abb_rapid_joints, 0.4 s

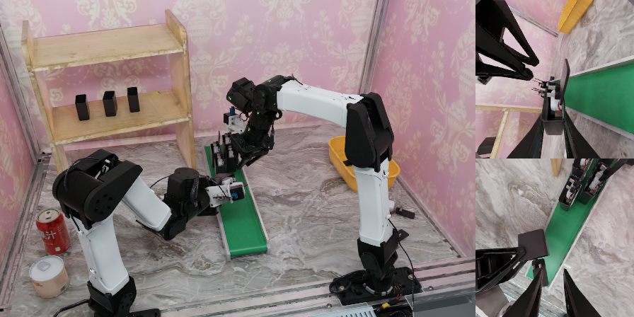R joints 38 105 99 -67 -4 14, 319 -45 177, 19 25 -95, 42 -89 -15, 31. L joints -45 89 25 50 -6 66, 300 26 128, 76 -61 -24, -41 -16 -90, 28. Camera -587 152 852, 80 -16 -58, -20 -98 0
T_ROB_R: MoveAbsJ [38.0,104.9,99.5,-66.6,-4.5,13.8], vmax, fine, tool0;
T_ROB_R: g_MoveTo 31.5;
T_ROB_L: MoveAbsJ [-45.0,89.3,25.2,50.1,-6.5,65.8], vmax, fine, tool0;
T_ROB_L: g_MoveTo 28.0;

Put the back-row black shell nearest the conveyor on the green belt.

T_ROB_R: MoveAbsJ [30.8,101.0,92.3,-63.5,2.5,27.4], vmax, fine, tool0;
T_ROB_R: g_MoveTo 30.8;
T_ROB_L: MoveAbsJ [-50.3,97.7,33.0,53.2,-20.9,45.1], vmax, fine, tool0;
T_ROB_L: g_MoveTo 21.9;
